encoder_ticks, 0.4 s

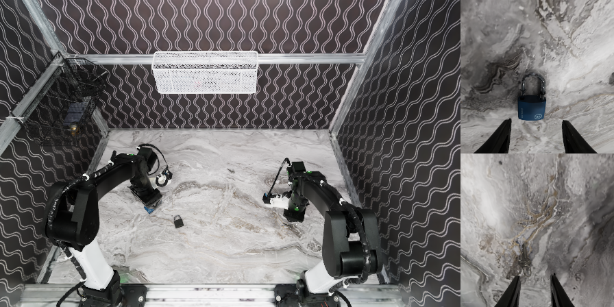R joints 4 89 56 -55 0 -67, 260 -289 54, 2 0 -100, 94 -33 2, 31. L joints -11 105 72 -58 -1 31, 318 244 53, -3 2 -100, -66 -75 1, 56. Camera -121 -66 892, 63 0 -78, 0 -100 0
2094,3063,2681,1422,2052,1287,31,1921,3244,2872,1384,2042,2402,56

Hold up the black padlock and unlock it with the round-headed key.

2208,3255,2927,1406,1994,1489,40,1816,3187,2849,1358,2047,1996,57
